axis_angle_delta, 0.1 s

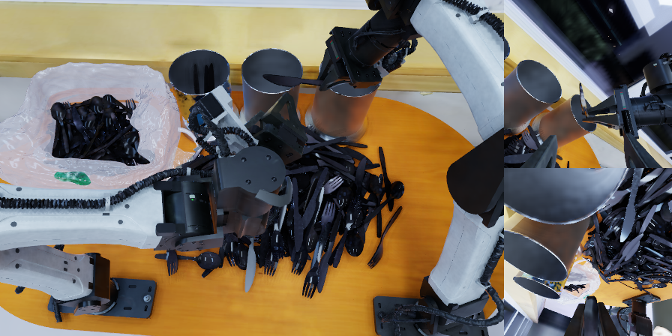R 362 -92 219, 7 48 -88, -90 -34 -26, 11. L 240 -2 288, 99 -16 -6, -5 -62 78, 56. Camera -97 -1 711, 48 5 -87, 7 -100 -2

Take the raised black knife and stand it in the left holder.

right position: -0.1 0.2 1.4; rotation: 0.29 -0.94 -0.17 2.7; gripper: 0.0
left position: 0.1 0.5 0.4; rotation: -0.27 -0.49 0.83 1.9; gripper: 5.6
